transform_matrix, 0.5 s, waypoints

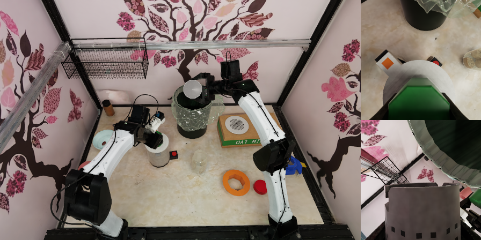R 514 0 351, 39 84 -39, -66 -4 -75, 76. L 373 171 181, 42 -32 -85, -59 -80 1, 56. Camera -132 62 905, 65 0 -76, -2 -100 -1
right matrix: 0.639 -0.665 0.387 0.514 -0.546 -0.037 0.837 0.000 -0.542 -0.746 -0.387 0.351; gripper: 0.076
left matrix: 0.684 -0.595 0.422 0.373 -0.501 -0.804 -0.320 0.171 0.530 0.008 -0.848 0.181; gripper: 0.056

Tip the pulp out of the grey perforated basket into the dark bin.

right matrix: 0.639 -0.665 0.387 0.514 -0.546 -0.037 0.837 0.000 -0.542 -0.746 -0.387 0.350; gripper: 0.035
left matrix: 0.690 -0.596 0.411 0.372 -0.507 -0.803 -0.313 0.172 0.517 0.008 -0.856 0.177; gripper: 0.091
